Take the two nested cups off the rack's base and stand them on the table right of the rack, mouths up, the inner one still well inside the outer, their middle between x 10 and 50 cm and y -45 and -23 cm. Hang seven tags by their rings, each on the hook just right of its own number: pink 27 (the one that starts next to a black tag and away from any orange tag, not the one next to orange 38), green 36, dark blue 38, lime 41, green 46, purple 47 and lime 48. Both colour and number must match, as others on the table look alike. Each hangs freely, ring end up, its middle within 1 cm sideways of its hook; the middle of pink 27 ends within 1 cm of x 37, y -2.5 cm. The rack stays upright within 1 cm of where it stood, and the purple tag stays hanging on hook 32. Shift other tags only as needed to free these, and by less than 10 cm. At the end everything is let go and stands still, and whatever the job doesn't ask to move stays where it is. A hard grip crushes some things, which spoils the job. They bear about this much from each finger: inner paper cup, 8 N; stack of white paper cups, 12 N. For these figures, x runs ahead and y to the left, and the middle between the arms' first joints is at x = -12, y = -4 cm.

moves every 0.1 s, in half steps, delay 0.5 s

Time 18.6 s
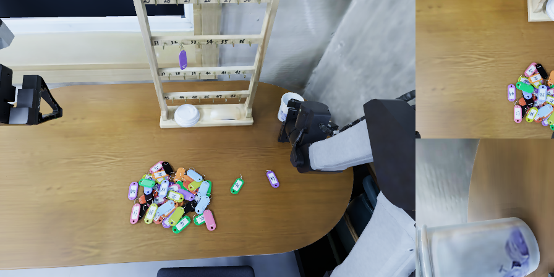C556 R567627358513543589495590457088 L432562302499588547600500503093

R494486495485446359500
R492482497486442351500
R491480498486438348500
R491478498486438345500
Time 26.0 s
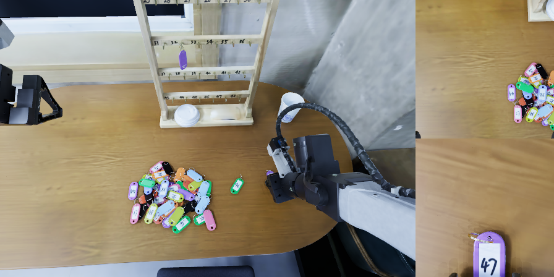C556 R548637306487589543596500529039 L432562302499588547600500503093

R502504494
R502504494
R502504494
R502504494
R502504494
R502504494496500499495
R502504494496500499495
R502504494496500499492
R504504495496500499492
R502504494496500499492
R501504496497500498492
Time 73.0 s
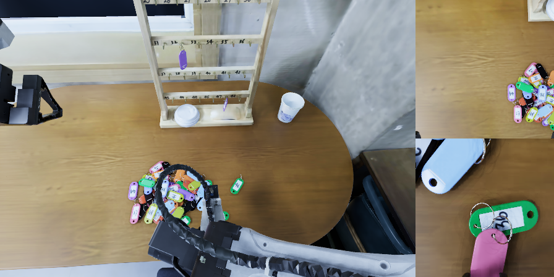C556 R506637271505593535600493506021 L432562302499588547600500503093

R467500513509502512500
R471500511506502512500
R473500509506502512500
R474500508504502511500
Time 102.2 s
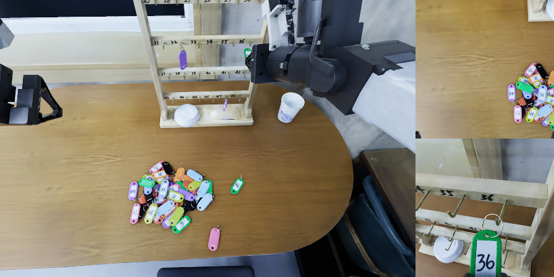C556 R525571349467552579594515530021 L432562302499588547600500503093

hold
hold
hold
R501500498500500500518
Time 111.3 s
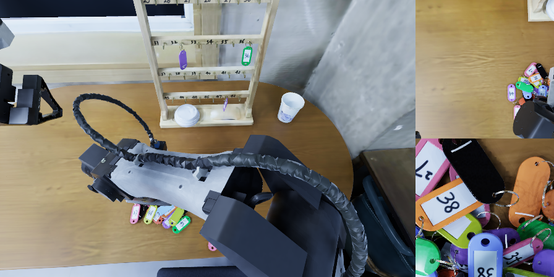C556 R473635296510596525599492490028 L432562302499588547600500503093

R499498502500500500495
R499498502500500500506
hold
hold
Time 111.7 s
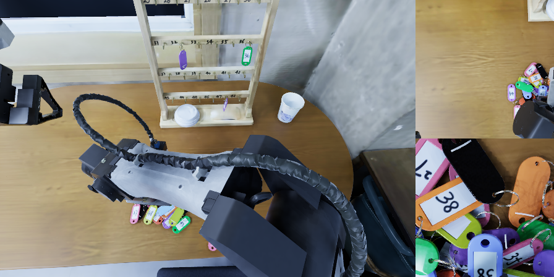C556 R473635296510596525599492490021 L432562302499588547600500503093

hold
hold
hold
hold
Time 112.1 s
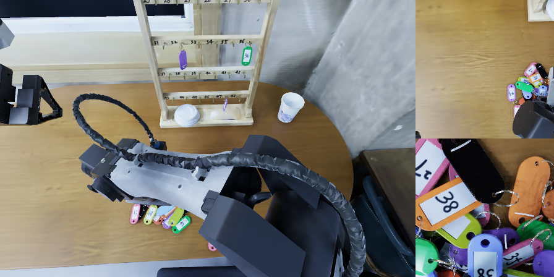C556 R473635296511596524599491490021 L432562302499588547600500503093

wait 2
R507480498500500497500
R513464493498500493500
R505448496500500497500
R496438502502500501500
R497450500497454490500
R501464498493410480500
R508478496489374469500
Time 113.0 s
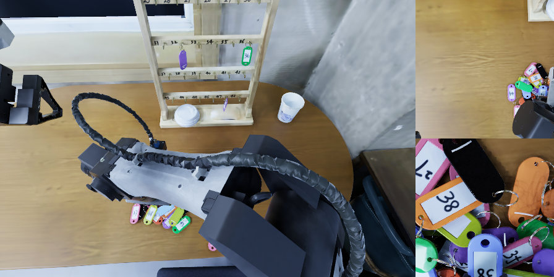C556 R474634296512596524599490491021 L432562302499588547600500503093

R507480498488354463500
R505480496487346462500
R505480496485340461500
R504480498485338461500
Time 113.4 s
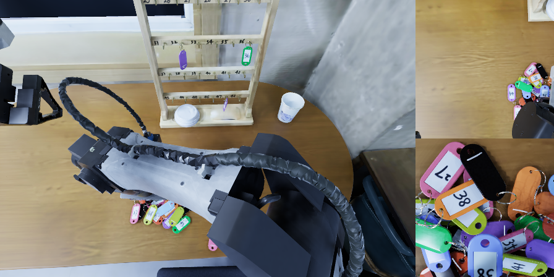C556 R472629297512596524599487506021 L432562302499588547600500503093

R504480498485336461500
R502480497485336461500
R502480497485336461500
R505482506481368478500
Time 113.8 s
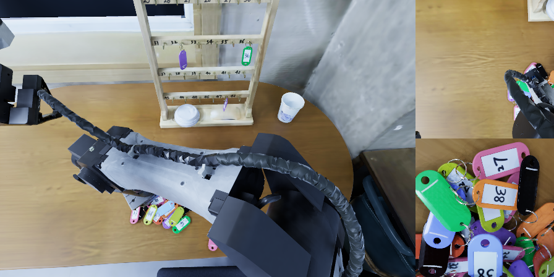C556 R473629297512596524567474570021 L432562302499588547600500503093

R511486516475400496500
R529486535470432510500
R543484546465452516500
R536480532471464515500
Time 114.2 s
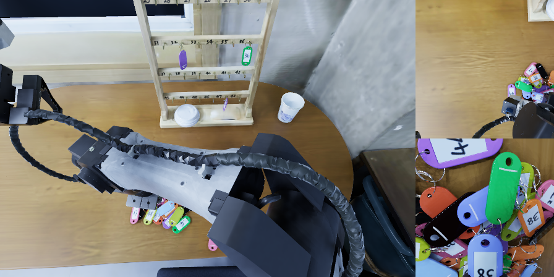C556 R473629298513596525502475597021 L432562302499588547600500503093

R531478529471468518500
R530476530470468520500
R520478526470472520500
R533488533468474518500
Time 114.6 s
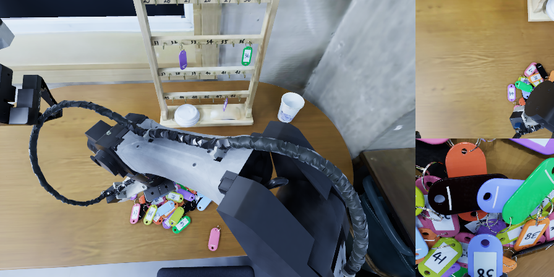C556 R477629304510598518457488589021 L432562302499588547600500503093

R540504531462474516500
R535512517463476515500
R533514523469482514500
R526510522473486515500
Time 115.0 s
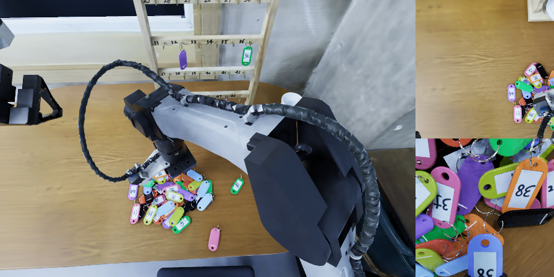C556 R485627313503600508447495584021 L432562302499588547600500503093

R520508526477490513500
R515508514480494513500
R505520496484494511500
R493530487487496510500
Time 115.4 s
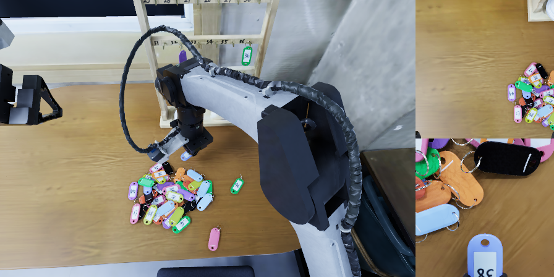C556 R494627325497600495440502580021 L432562302499588547600500503093

R484536485490496510500
R483542487491498508500
R487544485491500508500
R490544480488500506500
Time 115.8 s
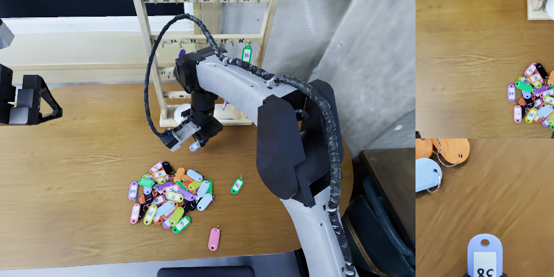C556 R498629332494599491438503578021 L432562302499588547600500503093

R494544475486500505500
R498538473485500503500
R497534475486500505500
R496528476486500505500
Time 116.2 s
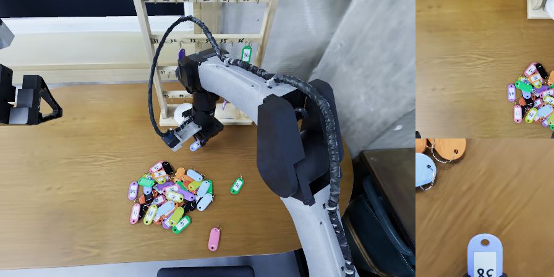C556 R497630333492599492437501577021 L432562302499588547600500503093

R494522478488500506500
R494518478488500506500
R494516478490500507500
R494516478490502507500
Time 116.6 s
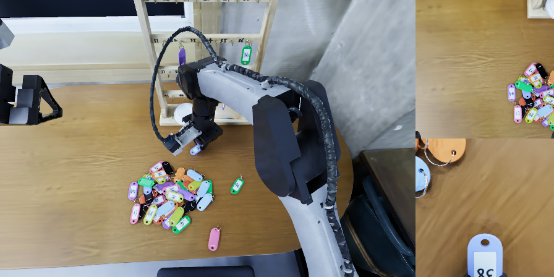C556 R497635332493599490436503577021 L432562302499588547600500503093

R494514478488502506500
R492508481491502505500
R494506485491502505500
R497506488493502502500
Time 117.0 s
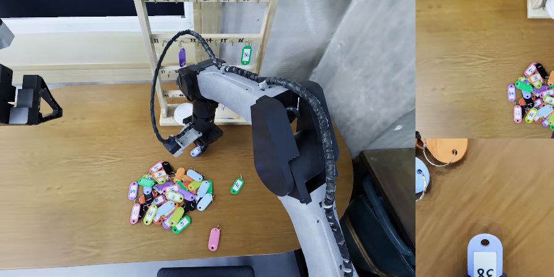C556 R497636332493599489436504577021 L432562302499588547600500503093

R499506492
R502504494
R504504495
R502502497
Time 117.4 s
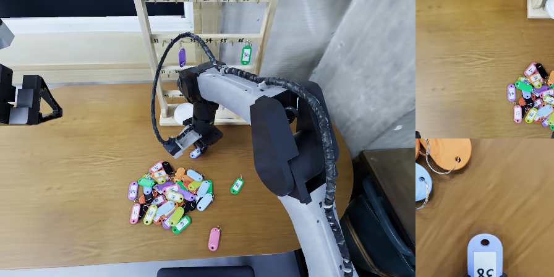C556 R496637330491599487436504577021 L432562302499588547600500503093

hold
hold
hold
R500500500500500500514
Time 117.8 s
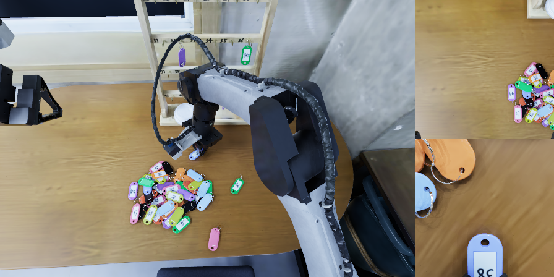C556 R496637329490598485436505577021 L432562302499588547600500503093

R499500504502500501512
R494496511509500505509
R488494519518500509500
R486488522525500514500
R484484528528500516500
R486460522537500521500
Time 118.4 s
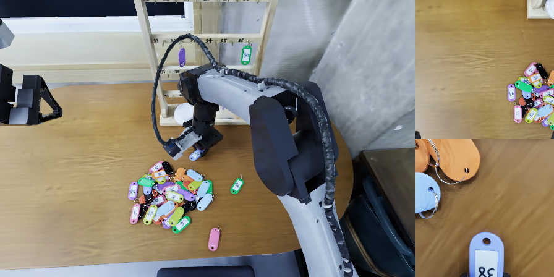C556 R497637328491598484437507577028 L432562302499588547600500503093

R488436516545502527500
R489426491535516527500
R479418484525530527500
R467420487518542529500
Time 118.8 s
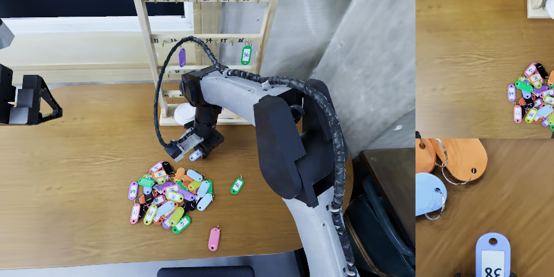C556 R497638328488599488437501577033 L432562302499588547600500503093

R466432479509546527500
R466444476506538525500
R466450479506530522500
R463450479507534523500
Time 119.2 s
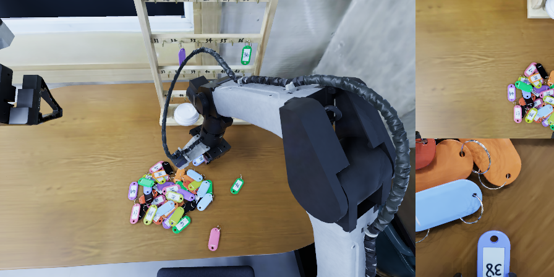C556 R500634322481598498442490581033 L432562302499588547600500503093

R458450475506540525500
R456448459505546526500
R455448447504550531500
R456450449504552531500
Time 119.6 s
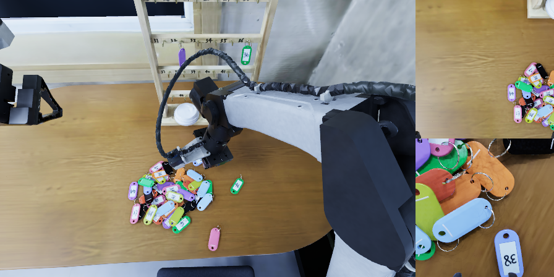C556 R499630316476597501458489590033 L432562302499588547600500503093

R459452458501552531500
R458454475503552532500
R459456484501552531500
R462458496505538526500
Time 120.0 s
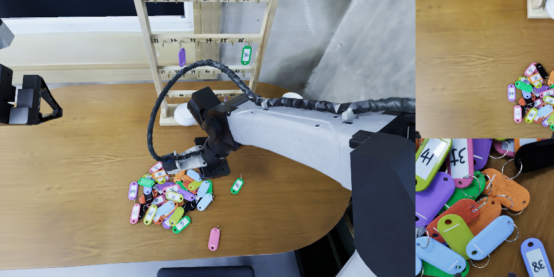C556 R498629307472596502477491597033 L432562302499588547600500503093

R463456502506538528500
R465456503508536526500
R469458501509532525500
R468456506510526523500
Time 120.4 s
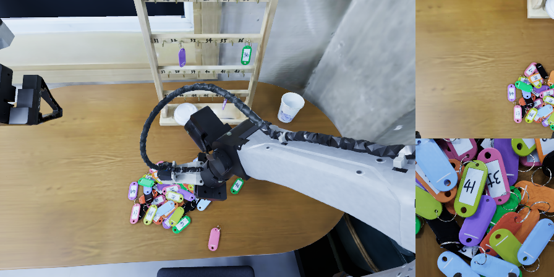C556 R496628296467594505502495600033 L432562302499588547600500503093

R471458511513520520500
R474462510514516518500
R474462508514514518500
R475462506515514517500
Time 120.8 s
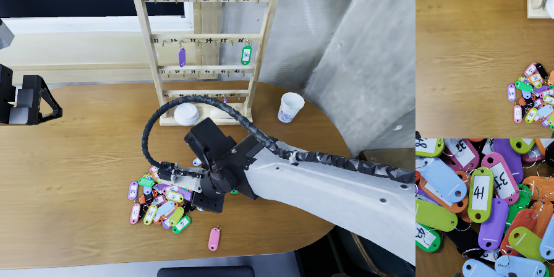C556 R495628292463593508521500598033 L432562302499588547600500503093

R475460513516510515500
R474460520517506513500
R476460524517504513500
R476462524519502515500
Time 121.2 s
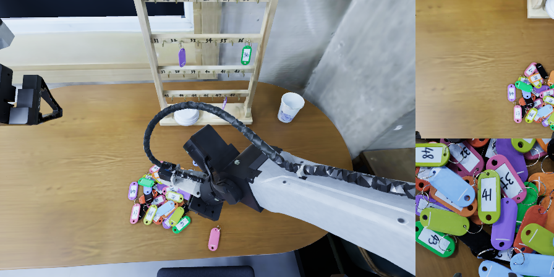C556 R494628289461591509532504595033 L432562302499588547600500503093

R476462524519502515500
R476462524519500515500
R479466521517500511500
R485478516512500507500
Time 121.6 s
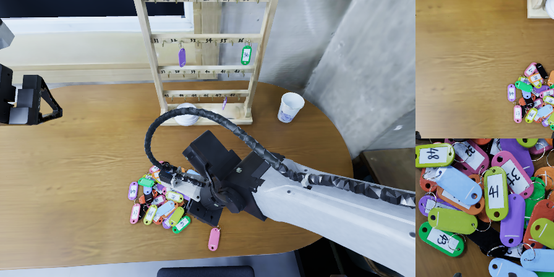C556 R494627287460591510535506593033 L432562302499588547600500503093

R491488508506500502500
R495492506
R498494503
R498494503
